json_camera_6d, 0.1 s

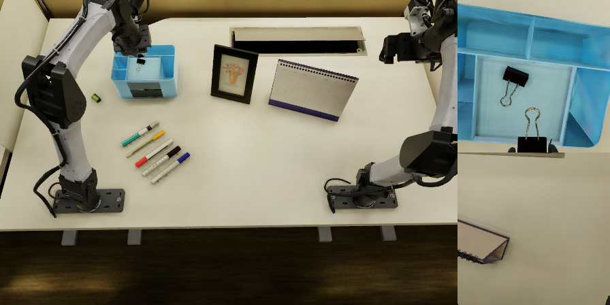R 436 -244 865, -1 -4 100, 100 -4 1, 92. L -264 -294 1012, 2 17 99, 98 -18 1, 19. Camera 972, 1 -42 -91
{"right": {"position": [0.436, -0.244, 0.865], "rotation": [-0.037, -0.999, -0.037, 0.999, -0.037, 0.013], "gripper": 0.092}, "left": {"position": [-0.264, -0.294, 1.012], "rotation": [-0.178, -0.970, 0.167, 0.984, -0.179, 0.014], "gripper": 0.019}}

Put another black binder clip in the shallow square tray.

{"right": {"position": [0.436, -0.244, 0.865], "rotation": [-0.038, -0.999, -0.038, 0.999, -0.039, 0.013], "gripper": 0.092}, "left": {"position": [-0.246, -0.284, 1.035], "rotation": [-0.071, -0.983, 0.169, 0.996, -0.079, -0.045], "gripper": 0.015}}
